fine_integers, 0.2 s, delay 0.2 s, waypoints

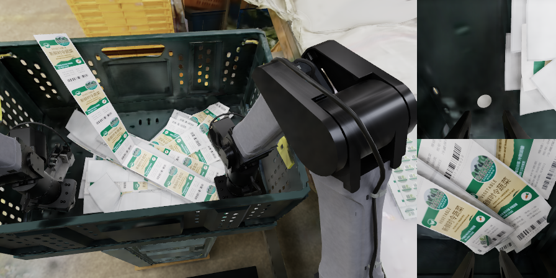R 222 -152 -114, -17 -6 -98, 7 -100 4, 31. L 289 266 -155, -1 0 -100, -21 -98 1, 38. Camera 73 -9 588, 41 -13 -90, -15 -99 7
22227,-15151,-11435,30783,1009,-2671,3062,28935,26644,-15510,31192,-3291,-203,3802

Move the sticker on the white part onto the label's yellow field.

21893,-15135,-12439,30812,930,-2430,2984,29240,26896,-16215,31218,-3170,-161,3749
